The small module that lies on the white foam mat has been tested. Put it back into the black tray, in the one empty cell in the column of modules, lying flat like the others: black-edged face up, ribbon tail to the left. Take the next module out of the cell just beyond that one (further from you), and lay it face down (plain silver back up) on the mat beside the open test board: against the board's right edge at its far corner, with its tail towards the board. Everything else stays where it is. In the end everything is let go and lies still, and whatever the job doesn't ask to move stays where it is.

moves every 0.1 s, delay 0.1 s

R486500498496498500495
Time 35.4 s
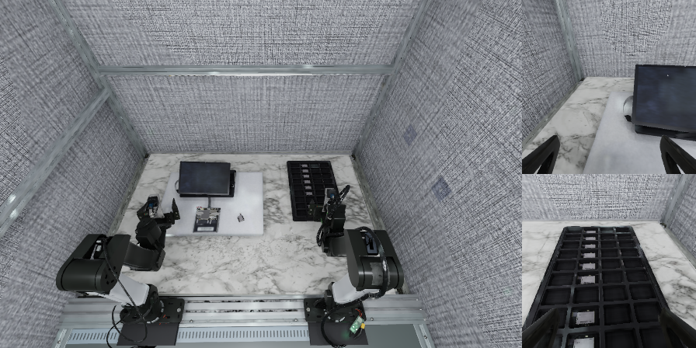C551 R563702376509534594600496492093 L397690368480511597598510519093

R472500497492496499494
R460498495489495499488
R457493497489496498491
R462494497488498498495
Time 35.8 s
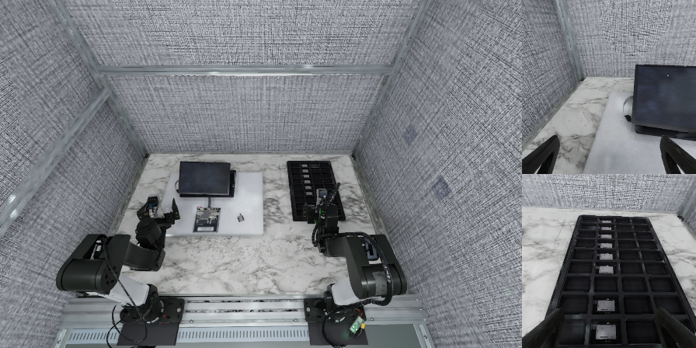C551 R553703374502542591600495500083 L397690368480511597598510519093

R464499495486499498491
R465501493485500497491
R465500493485500497495
R465498493486499497490
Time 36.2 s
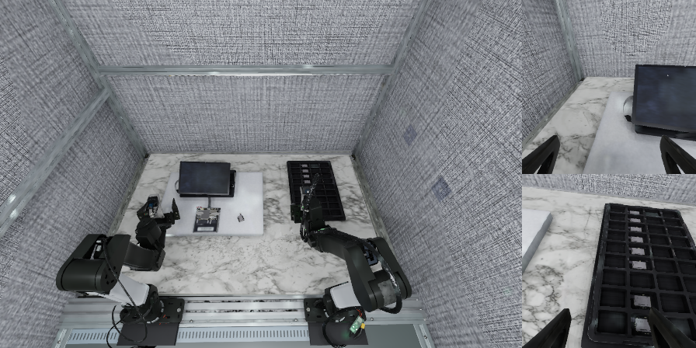C551 R538703373496554584599493509072 L397690368480511597598510519093

R465499493485499497490
R466502492485499497495
R464506491484499496491
R464507490483499496491
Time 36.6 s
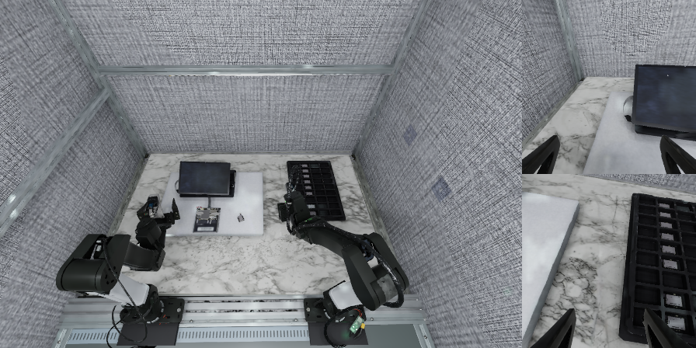C551 R525701372492562578599493516063 L397690368480511597598510519093

R464506491484499496495
R465505491484499496490
R465505490484498495490
R465506489484498495495
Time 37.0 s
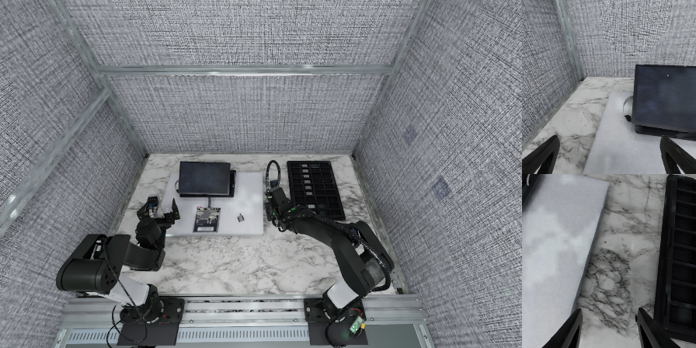C551 R509703370489575565597494523048 L397690368480511597598510519093

R463507489484497495500
R462509487484497496500
R462509487484496496500
R464510485484496496500
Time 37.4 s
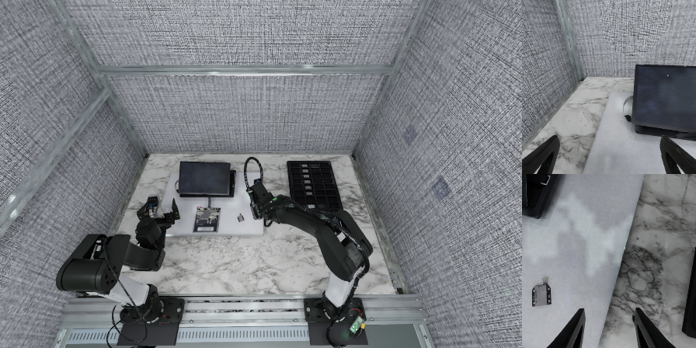C551 R496704369489583554596494529046 L397690368480511597598510519093

R467509486485496497500
R472509486486497497500
R478508487487498497500
R485507488490498497500
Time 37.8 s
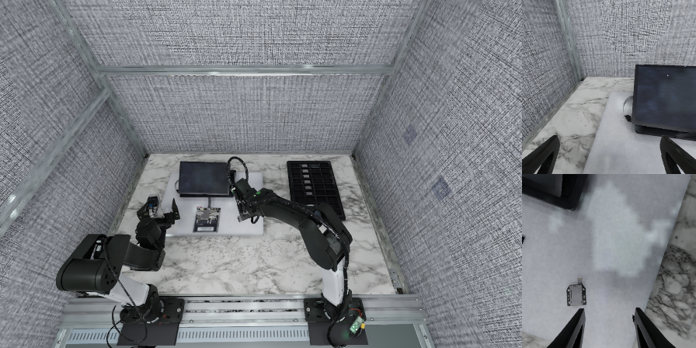C551 R484707368488589543594496534046 L397690368480511597598510519093

R488506489491499497500
R490505490492499497500
R489503492493499497500
R491503492494499498500
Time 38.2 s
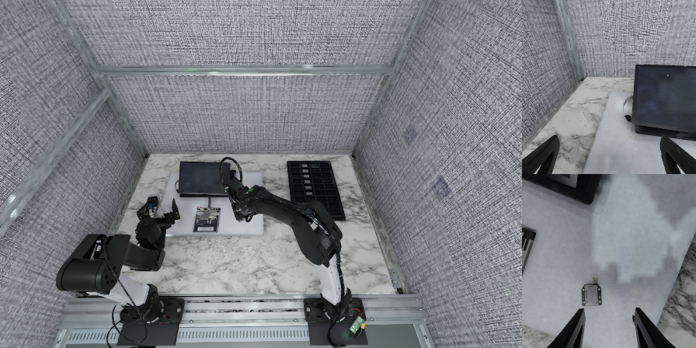C551 R479708366488592537593498536046 L397690368480511597598510519093

R492503492494499498500
R492503492494499498500
R491503493495498498500
R493503493495499498500
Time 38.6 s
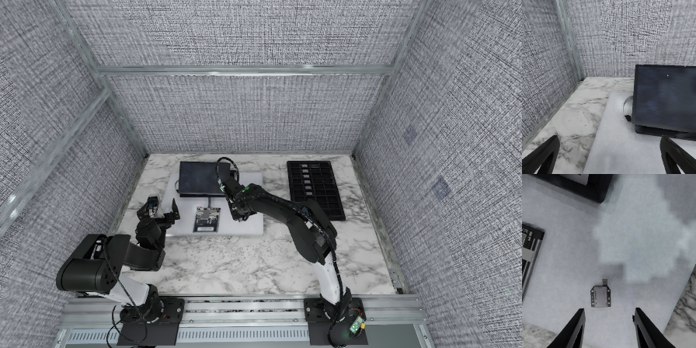C551 R476709366488593534593499537046 L397690368480511597598510519093

R497502493496499497500
R499502494497500498500
R500501494497500498500
R500501494498500498500
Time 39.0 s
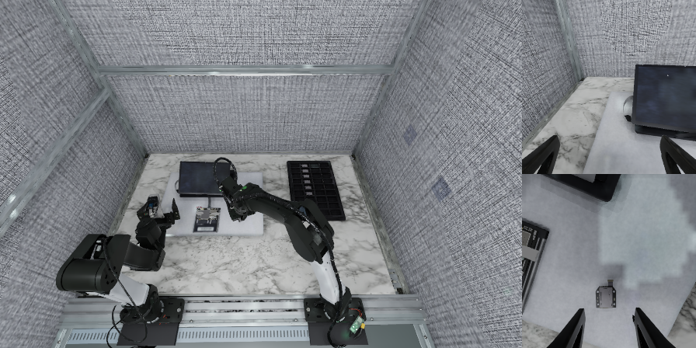C551 R475709366488594532593499538046 L397690368480511597598510519093

R500501494498500498500
R499500496
R500500498
hold
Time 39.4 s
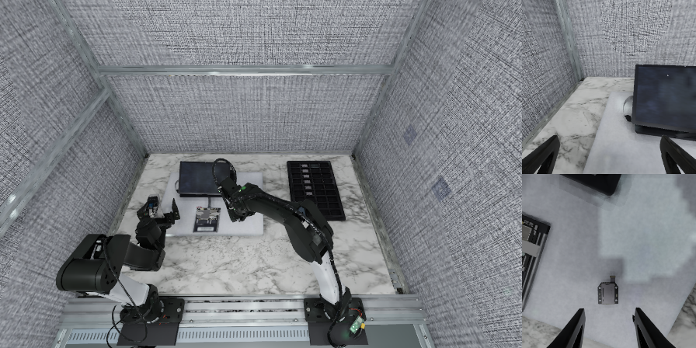C551 R475709364489595530592499538046 L397690368480511597598510519093

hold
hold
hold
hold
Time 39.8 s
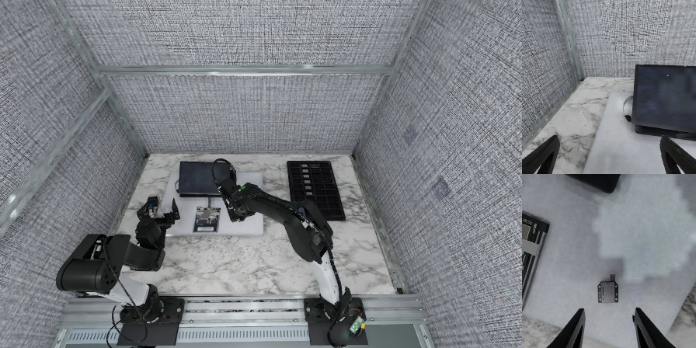C551 R475710364490595530593498538046 L397690368480511597598510519093

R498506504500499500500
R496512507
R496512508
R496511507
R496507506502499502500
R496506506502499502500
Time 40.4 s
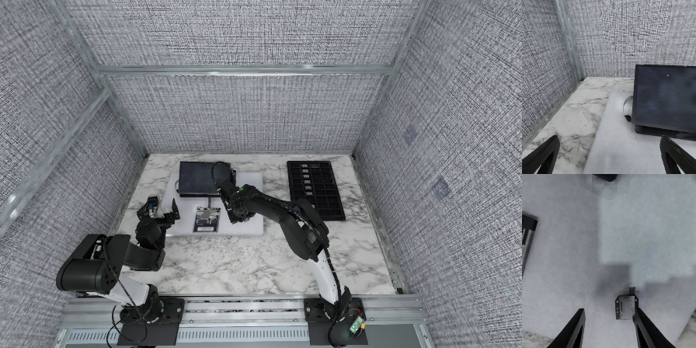C551 R475714364491596528592497538046 L397690368480511597598510519093

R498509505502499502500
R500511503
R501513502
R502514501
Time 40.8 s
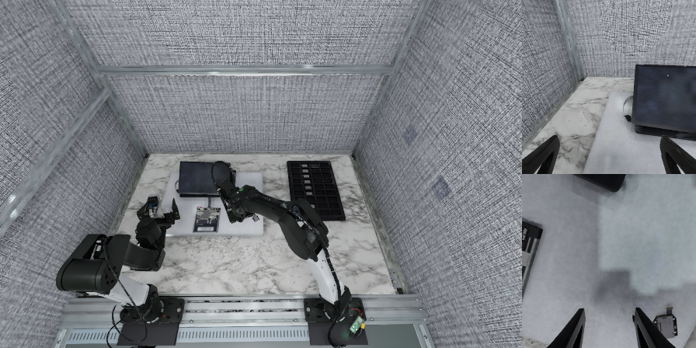C551 R473715365489595530593498538046 L397690368480511597598510519093

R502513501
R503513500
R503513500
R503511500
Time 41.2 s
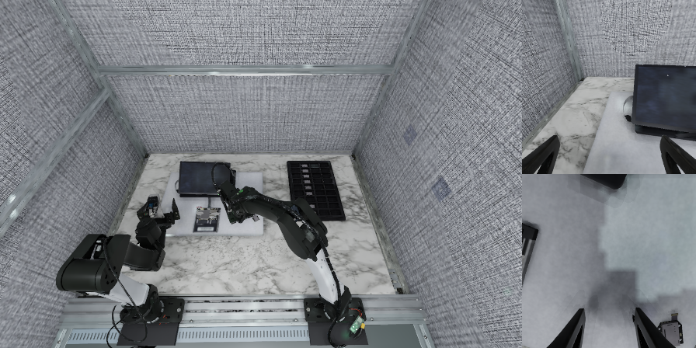C551 R473717366489595530593498538046 L397690368480511597598510519093

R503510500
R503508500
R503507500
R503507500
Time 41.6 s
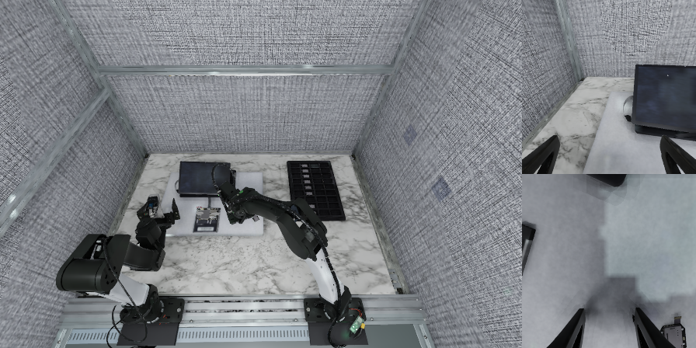C551 R473718366489595530593499538046 L397690368480511597598510519093

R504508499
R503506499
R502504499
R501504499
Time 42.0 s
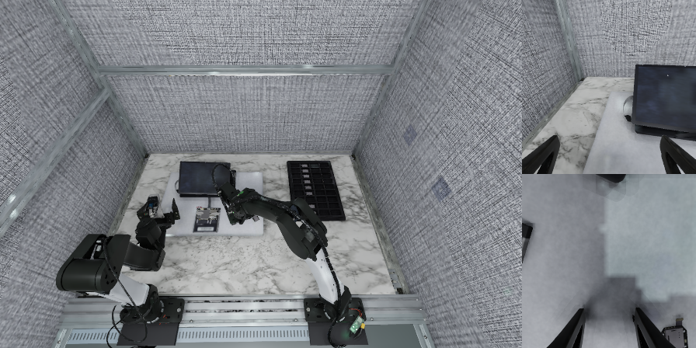C551 R473718366489595530592498539046 L397690368480511597598510519093

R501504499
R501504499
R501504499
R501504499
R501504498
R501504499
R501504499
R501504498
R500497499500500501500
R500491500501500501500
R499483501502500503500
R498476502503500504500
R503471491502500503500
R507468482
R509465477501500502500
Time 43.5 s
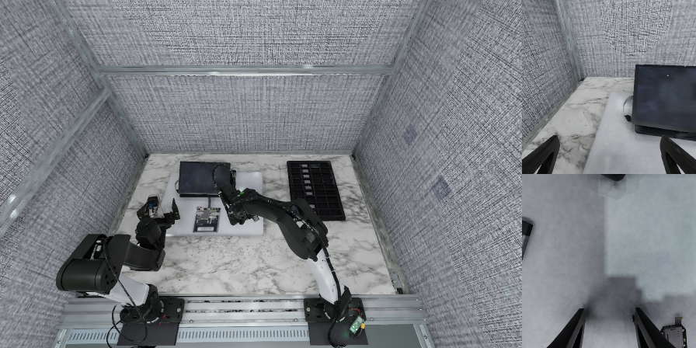C551 R474718365489595531592498539046 L397690368480511597598510519093

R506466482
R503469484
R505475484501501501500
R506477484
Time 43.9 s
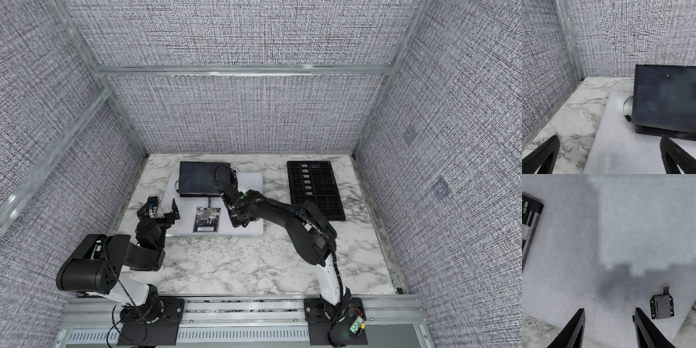C551 R477713360488595530592499540046 L397690368480511597598510519093

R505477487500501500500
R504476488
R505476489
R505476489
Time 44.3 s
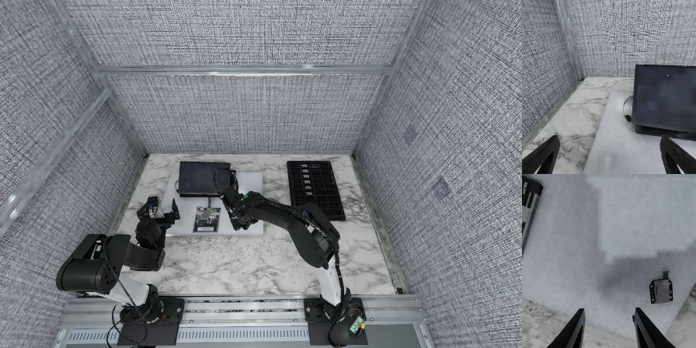C551 R478712356490595529591498540046 L397690368480511597598510519093

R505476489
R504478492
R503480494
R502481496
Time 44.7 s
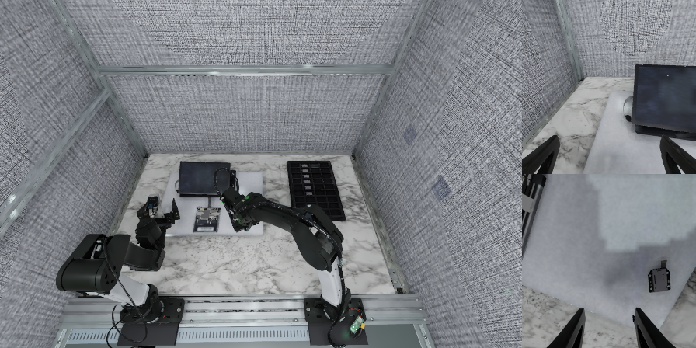C551 R479711354489595528591498541046 L397690368480511597598510519093

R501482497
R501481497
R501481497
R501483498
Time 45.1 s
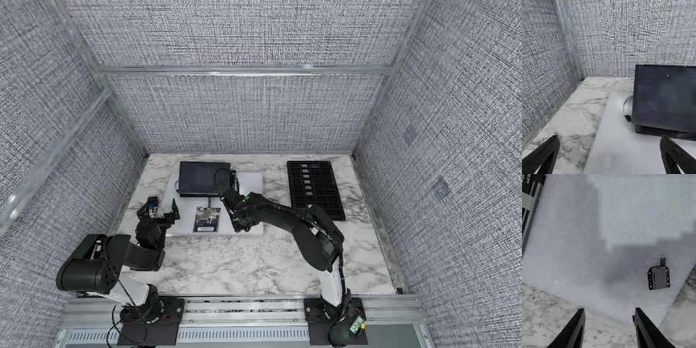C551 R479710353489595528592498540046 L397690368480511597598510519093

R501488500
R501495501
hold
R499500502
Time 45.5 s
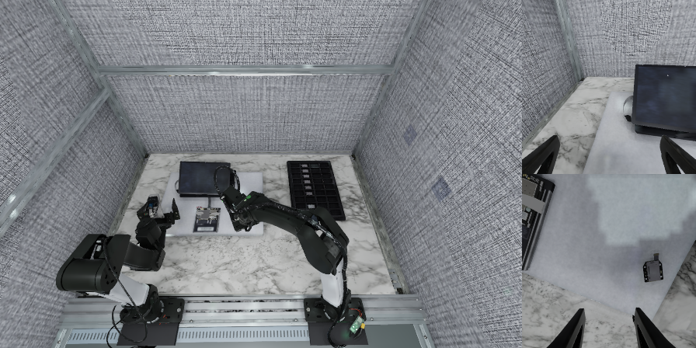C551 R480706353489595530592499539046 L397690368480511597598510519093

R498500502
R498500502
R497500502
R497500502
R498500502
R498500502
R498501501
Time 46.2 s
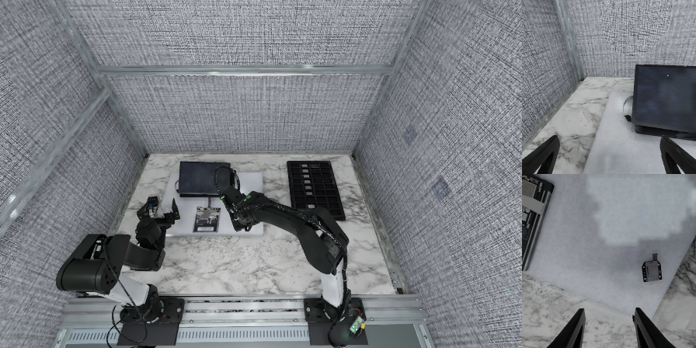C551 R480706353489595530592498539046 L397690368480511597598510519093

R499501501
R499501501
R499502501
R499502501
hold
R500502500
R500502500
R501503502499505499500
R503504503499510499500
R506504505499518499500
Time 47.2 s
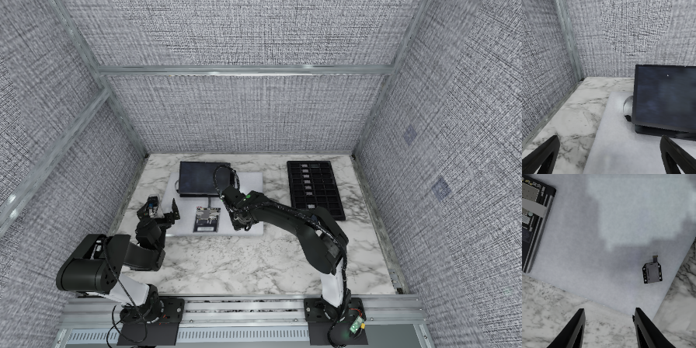C551 R479706354489594531593499538046 L397690368480511597598510519093

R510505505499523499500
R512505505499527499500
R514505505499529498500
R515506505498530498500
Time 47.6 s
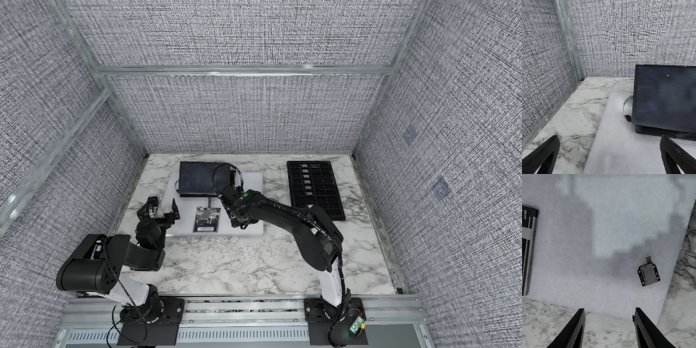C551 R479706356494594533598500519046 L397690368480511597598510519093

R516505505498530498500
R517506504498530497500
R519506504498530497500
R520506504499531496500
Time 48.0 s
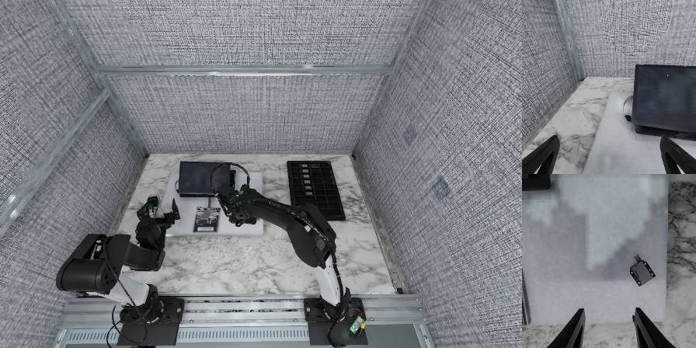C551 R480707358501594533600500495046 L397690368480511597598510519093

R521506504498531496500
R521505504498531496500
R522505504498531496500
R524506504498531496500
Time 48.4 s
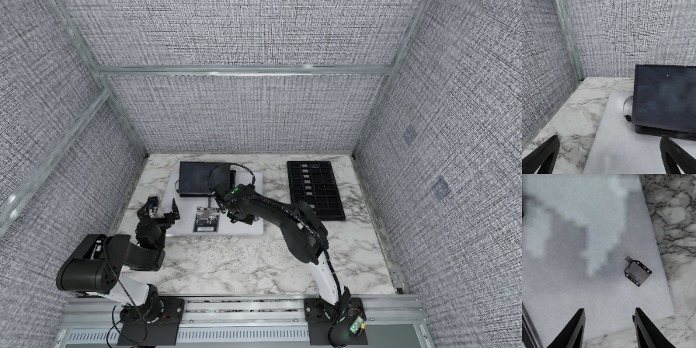C551 R481709361510594531594501466046 L397690368480511597598510519093

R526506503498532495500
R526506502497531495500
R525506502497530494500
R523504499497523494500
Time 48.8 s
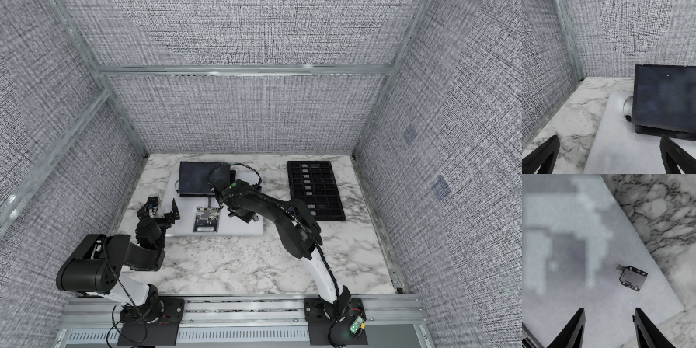C551 R482710364516595528583502444046 L397690368480511597598510519093

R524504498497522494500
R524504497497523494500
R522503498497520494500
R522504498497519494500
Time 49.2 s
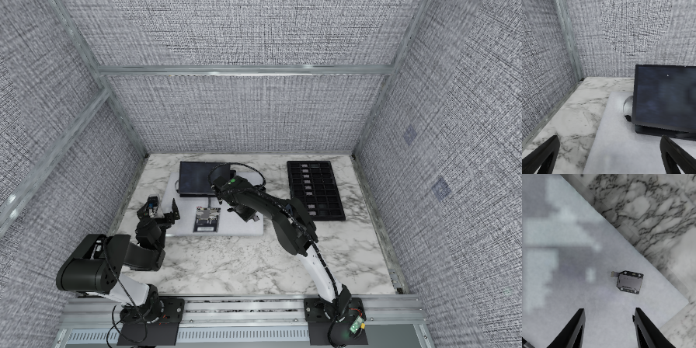C551 R484710366522595523567503426046 L397690368480511597598510519093

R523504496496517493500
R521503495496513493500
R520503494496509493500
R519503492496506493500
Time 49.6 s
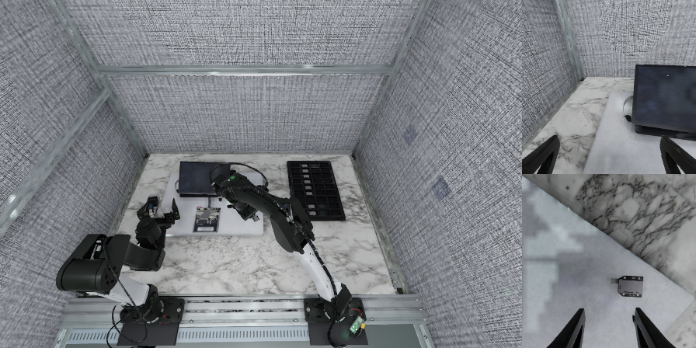C551 R485711367525595520557503418046 L397690368480511597598510519093

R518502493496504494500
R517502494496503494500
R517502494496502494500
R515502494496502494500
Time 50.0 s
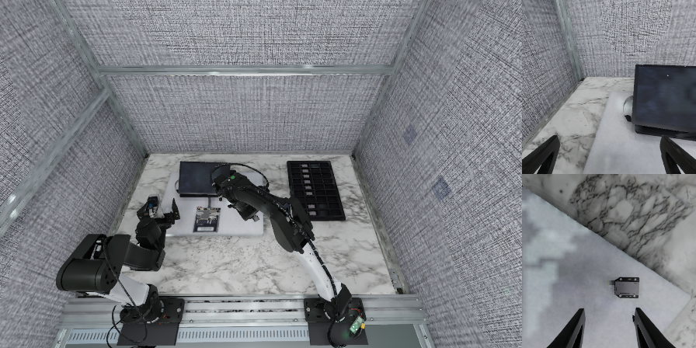C551 R486711366526595519554502416046 L397690368480511597598510519093

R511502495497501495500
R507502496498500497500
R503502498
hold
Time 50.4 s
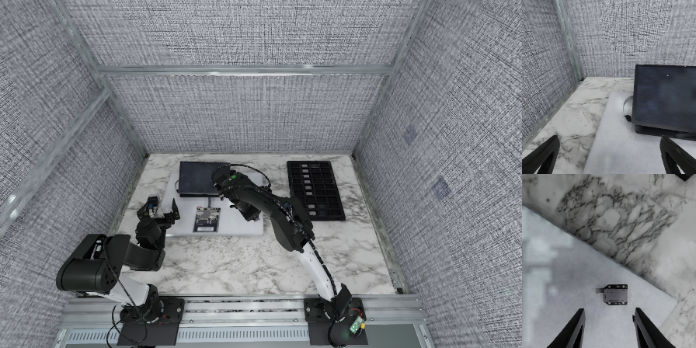C551 R489711365530594516553497415046 L397690368480511597598510519093

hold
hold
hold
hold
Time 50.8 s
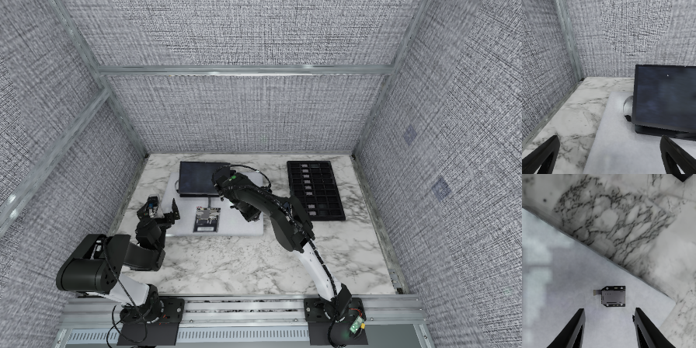C551 R490712365531594515553496415046 L397690368480511597598510519093

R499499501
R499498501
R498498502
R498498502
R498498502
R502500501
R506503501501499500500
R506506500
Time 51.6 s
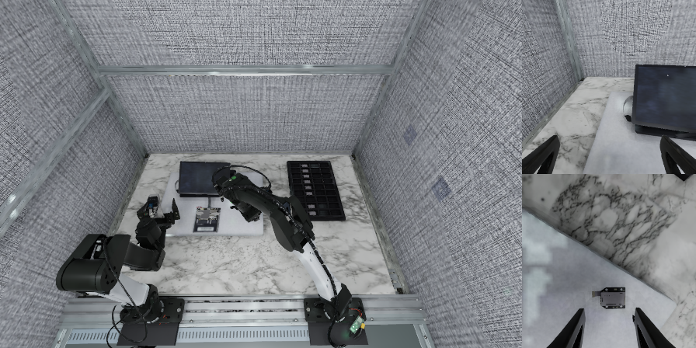C551 R490713365531594515553495415046 L397690368480511597598510519093

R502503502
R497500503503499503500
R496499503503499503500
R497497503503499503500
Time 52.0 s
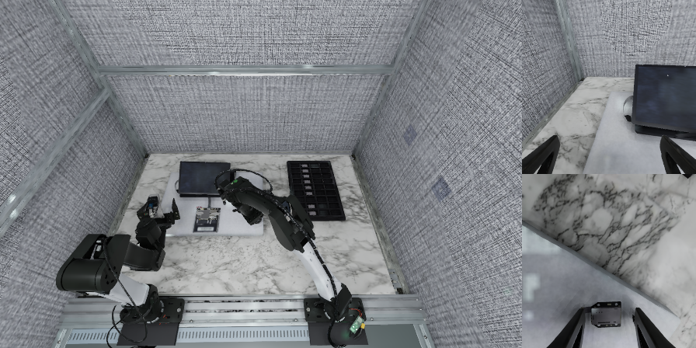C551 R492718364533593514553493416046 L397690368480511597598510519093

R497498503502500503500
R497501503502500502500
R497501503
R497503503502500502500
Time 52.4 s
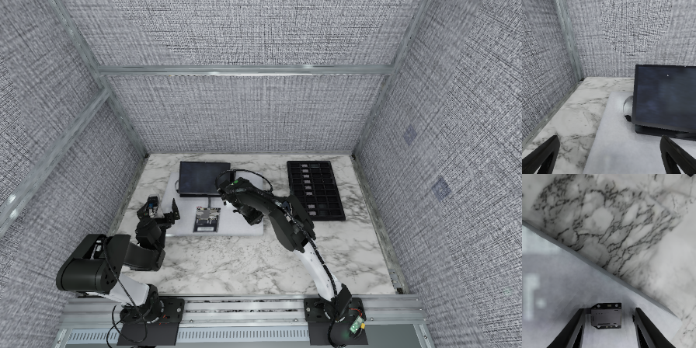C551 R492718364532594514554494416046 L397690368480511597598510519093

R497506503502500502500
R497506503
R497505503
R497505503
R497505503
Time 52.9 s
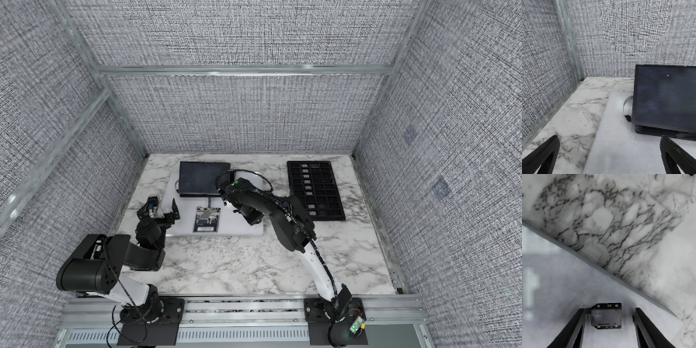C551 R492718364532594515554495416046 L397690368480511597598510519093

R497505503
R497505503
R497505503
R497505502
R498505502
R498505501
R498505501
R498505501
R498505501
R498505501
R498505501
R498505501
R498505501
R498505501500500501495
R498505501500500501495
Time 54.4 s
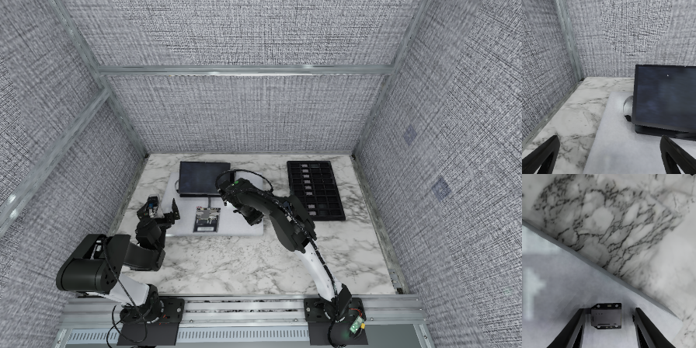C551 R492718364532594515554495416046 L397690368480511597598510519093

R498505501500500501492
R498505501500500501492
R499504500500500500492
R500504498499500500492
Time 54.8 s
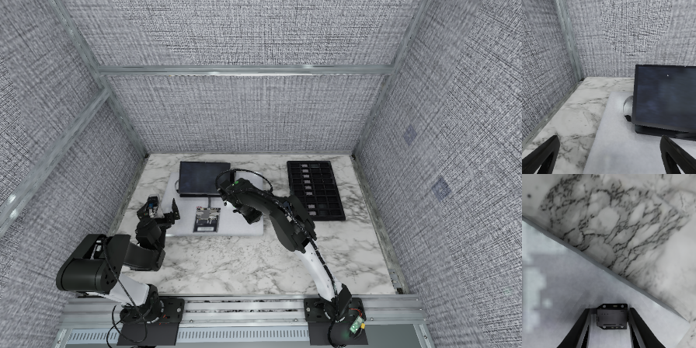C551 R491718365531594517554498416034 L397690368480511597598510519093

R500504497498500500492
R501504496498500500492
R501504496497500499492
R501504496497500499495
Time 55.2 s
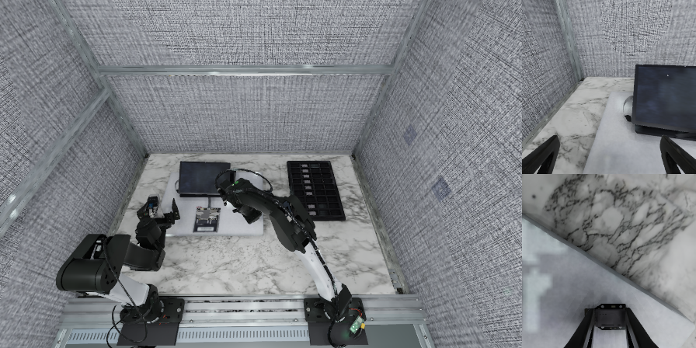C551 R491718366530594518554499416028 L397690368480511597598510519093

R501504496497500499495
R501497496498500500506
R500491497499500501500
R499483499501500503500
R498475499502500504500
R497466500504500506500
R496458501506500508500
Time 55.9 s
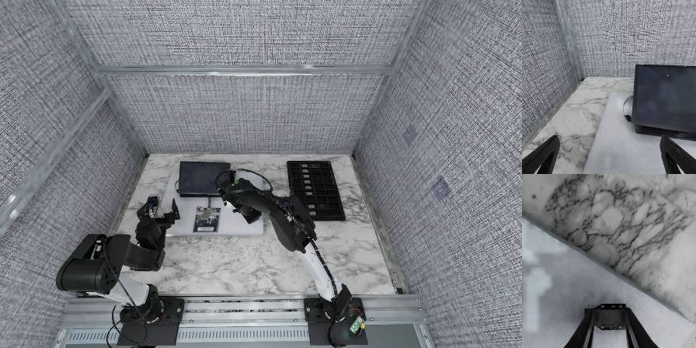C551 R491718366530594518554499416028 L397690368480511597598510519093

R503452509507497508500
R509450516508493508500
R520458525508489505500
R527468531507485503500
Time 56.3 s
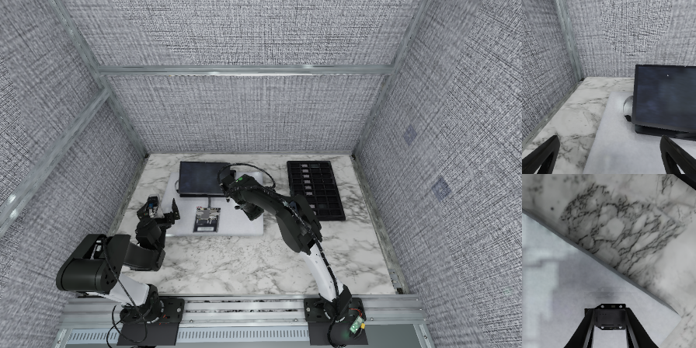C551 R493712368525594521556504417028 L397690368480511597598510519093

R527474533507483502500
R527475534507481501500
R526472534508479502500
R522470532508479502500
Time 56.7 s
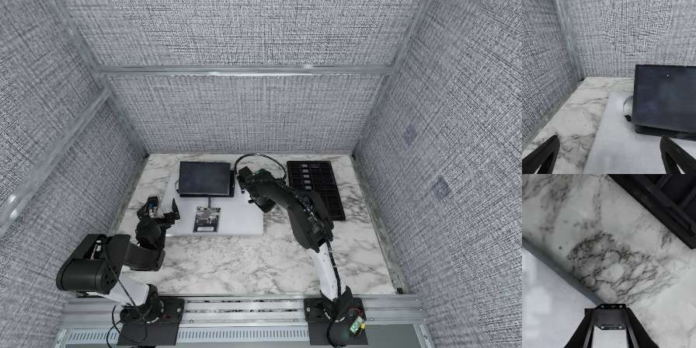C551 R505711376524594524566502425028 L397690368480511597598510519093

R523469531509478502500
R524469531509478502500
R521471528508479502500
R524470528509479502500
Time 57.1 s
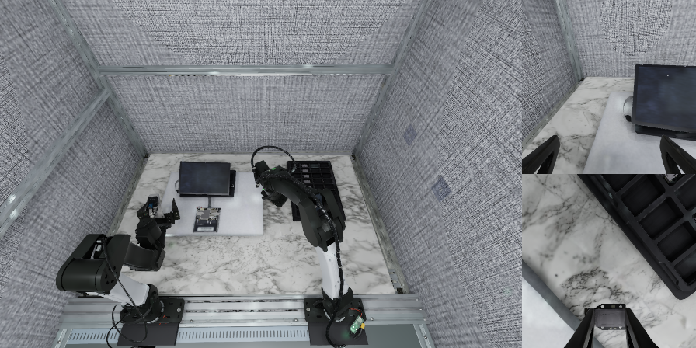C551 R517711382521594527578500438028 L397690368480511597598510519093

R526470528509477502500
R521470523509479502500
R523468524510478502500
R524468523510477501500
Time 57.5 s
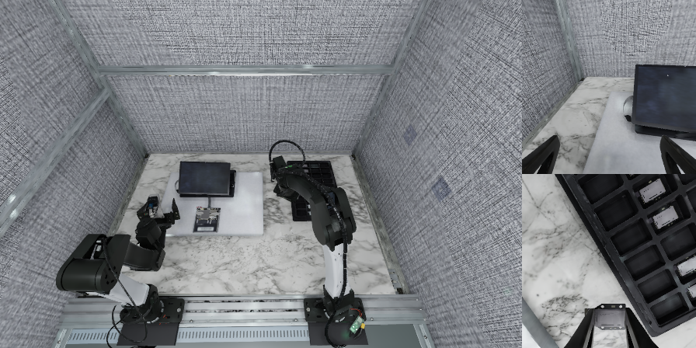C551 R528711387517594529588499452028 L397690368480511597598510519093

R519469521510479501500
R524471520510478501500
R526474519509477501500
R520474516509480501500
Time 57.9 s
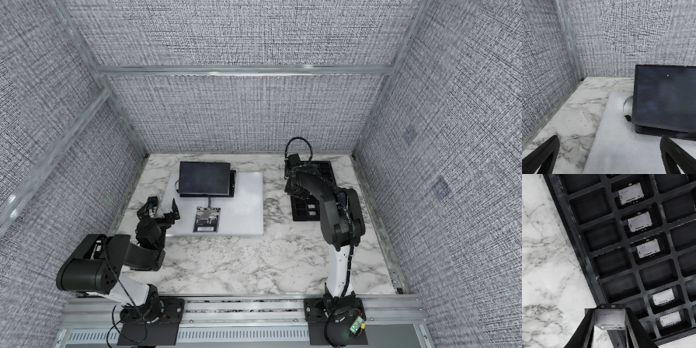C551 R539711389512594531595498469028 L397690368480511597598510519093

R519477515508481501500
R514481513508481501500
R512483512508482501500
R510482512508484501500
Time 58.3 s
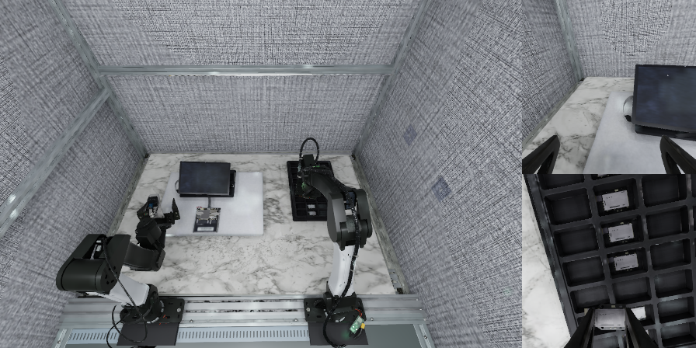C551 R548714390507595529599497484028 L397690368480511597598510519093

R505477514509489502500
R501479514508491502500
R498482512507493502500
R499484511507494502500
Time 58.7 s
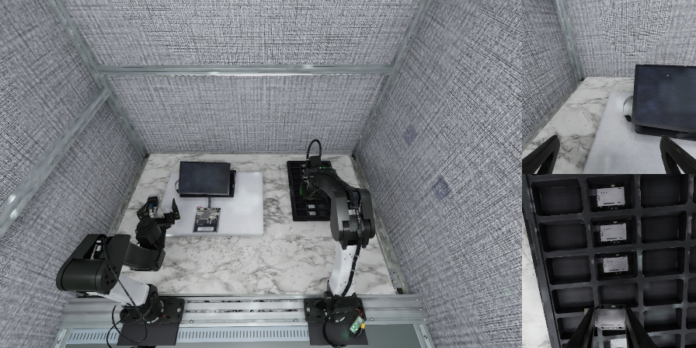C551 R552715389504596529600497493028 L397690368480511597598510519093

R500487511506495502500
R501489510505496502500
R501490510505496502500
R501493510504496502500
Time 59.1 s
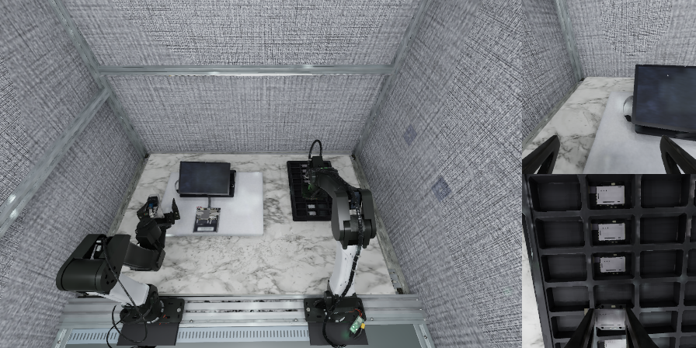C551 R553716389503596528600497497028 L397690368480511597598510519093

R499493510504497501500
R498492510504498501500
R496490510505498502500
R496488511505499502500
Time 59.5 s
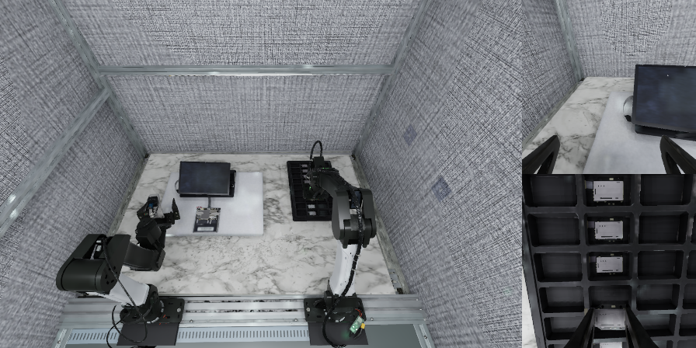C551 R554717389503596527600497499028 L397690368480511597598510519093

R496488511505499502500
R496488511505499502500
R497488511505499502500
R498488510505499501500
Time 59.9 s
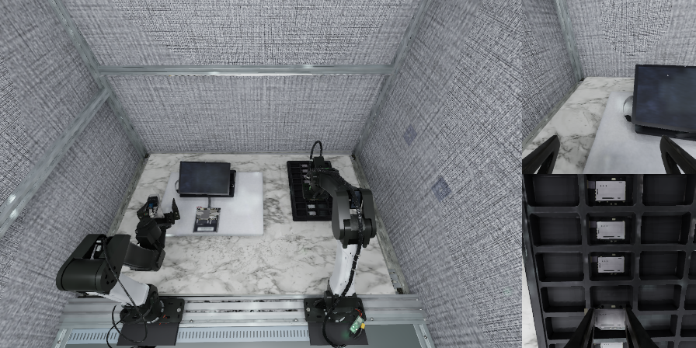C551 R554717389502596527600498500028 L397690368480511597598510519093

R498489510505500501500
R499490507504500500500
R500492505
R500494502
